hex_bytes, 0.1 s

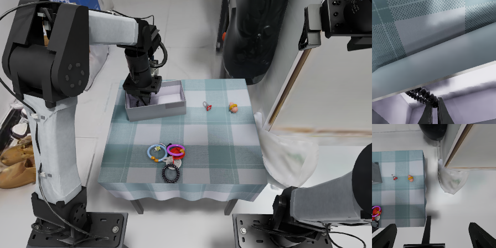R 269 250 375, 2 89 46, 100 -1 -3, 92. L -128 530 485, 0 100 -1, 98 0 -19, 8. Camera 571, 0 80 60, 100 0 0

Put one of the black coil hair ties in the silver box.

8008008008008008000007FD802805800800800F6A
